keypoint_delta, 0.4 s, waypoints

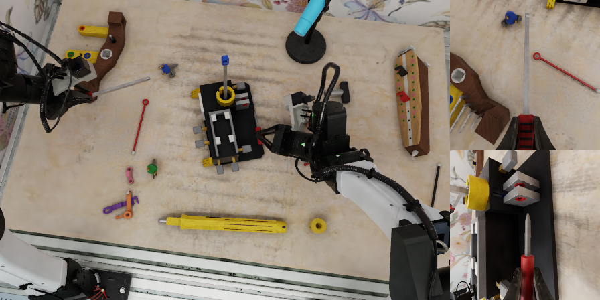R 86 717 223, -73 57 37, 63 77 6, 12. L -325 655 301, 50 82 27, 40 6 -92, 16. Camera 764, -1 97 25, 100 1 0

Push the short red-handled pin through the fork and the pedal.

R487517507496491499478474500 L545535510523483466547488441
